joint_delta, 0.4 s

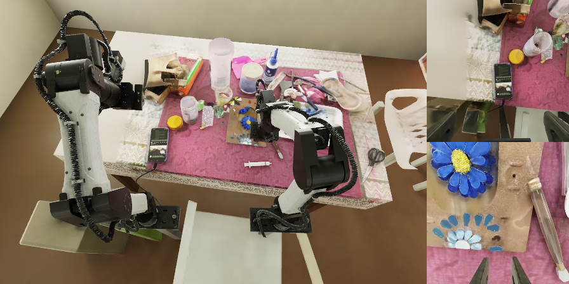R joints 11 95 57 -43 0 14, 305 -172 46, 15 3 -99, -6 -100 -3, 23. L joints 12 77 99 -85 7 10, 272 265 319, 46 -2 -89, -1 -100 2, 94. Camera -125 -1 847, 46 1 -89, 3 -100 0

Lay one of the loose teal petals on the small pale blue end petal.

R505522493511499505499
